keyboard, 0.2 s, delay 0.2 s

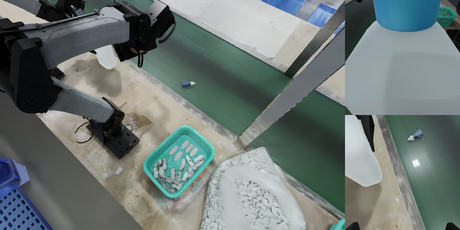R -142 463 503, -38 69 62, 86 1 51, 84. L -288 529 569, 76 29 -58, -60 -1 -80, 57. Camera 645, 0 89 45, 100 0 0

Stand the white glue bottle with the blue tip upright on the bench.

R> d26 f13 s3 k6 e13 L> a3 f8 x12
